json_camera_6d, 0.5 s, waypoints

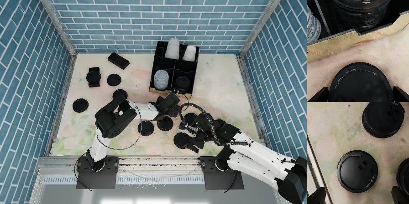R 176 180 894, -47 26 84, 35 -82 45, 94. L 97 15 1029, 32 -18 93, 87 45 -21, 89. Camera 936, 1 -47 -88
{"right": {"position": [0.176, 0.180, 0.894], "rotation": [-0.811, -0.508, -0.290, 0.353, -0.820, 0.449], "gripper": 0.094}, "left": {"position": [0.097, 0.015, 1.029], "rotation": [0.382, -0.875, -0.298, 0.868, 0.450, -0.208], "gripper": 0.089}}

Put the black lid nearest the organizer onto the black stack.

{"right": {"position": [0.176, 0.180, 0.894], "rotation": [-0.810, -0.510, -0.290, 0.356, -0.820, 0.448], "gripper": 0.094}, "left": {"position": [0.120, -0.049, 0.955], "rotation": [0.380, -0.861, -0.339, 0.851, 0.468, -0.236], "gripper": 0.087}}
